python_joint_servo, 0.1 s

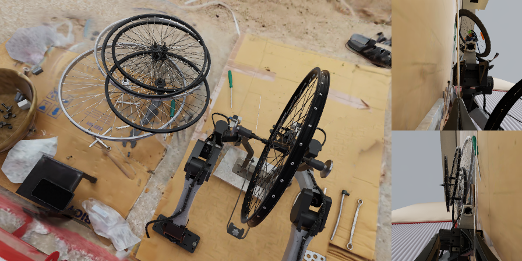R joints 7 157 113 41 -64 90, 604 19 103, 32 95 -2, -4 0 -100, 42. L joints 3 142 76 57 61 -87, 544 93 73, 53 -85 -7, 11 -2 99, 1. Camera 52 143 1040, 36 19 -91, 47 -88 0
right.servo_j([0.125, 2.736, 1.971, 0.720, -1.122, 1.571])
right.gripper.move(0.042)
left.servo_j([0.055, 2.478, 1.330, 1.002, 1.066, -1.520])
left.gripper.move(0.001)

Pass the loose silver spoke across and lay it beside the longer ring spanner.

right.servo_j([0.132, 2.750, 1.983, 0.739, -1.114, 1.571])
right.gripper.move(0.043)
left.servo_j([0.022, 2.497, 1.392, 1.085, 1.064, -1.579])
left.gripper.move(0.000)
